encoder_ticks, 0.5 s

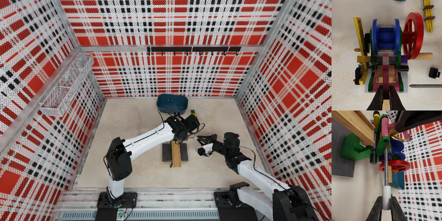R joints 14 59 19 16 -33 -82, 279 -141 156, 60 72 -35, 50 1 87, 12. L joints -56 109 101 -67 -24 -54, 287 -7 187, 48 2 -88, 2 -100 -2, 8. Camera -125 52 895, 64 0 -77, -1 -100 0
2203,2719,2270,2233,1672,1115,12,1409,3286,3201,1290,1772,1434,8

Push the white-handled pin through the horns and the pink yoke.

2241,2712,2276,2222,1713,1132,0,1409,3285,3199,1292,1772,1434,0
